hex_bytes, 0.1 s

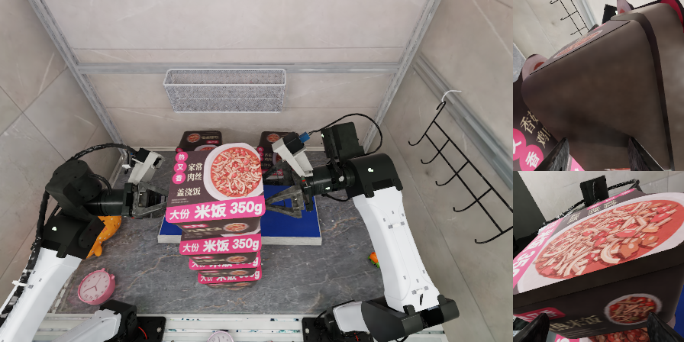R 14 422 298, -98 17 -13, -7 30 95, 82. L -168 438 286, 100 1 2, 2 -90 -44, 50. Camera 875, 0 77 64, 100 0 0

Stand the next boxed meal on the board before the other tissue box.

8438467D07BE8127591DE87D7F48247E68028B6790
